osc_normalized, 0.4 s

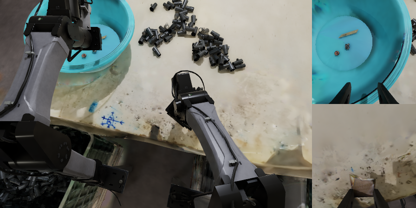R 293 -52 63, 13 4 -99, -43 -90 -10, 31. L 440 310 217, 56 15 -82, 25 -97 0, 42. Camera 103 -8 700, 32 8 -94, 25 -97 0

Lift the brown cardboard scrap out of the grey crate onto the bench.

[0.021, 0.076, -0.159, -0.053, 0.101, 0.015, 0.41, 0.000, 0.000, 0.000, 0.000, 0.000, 0.000, 0.08]
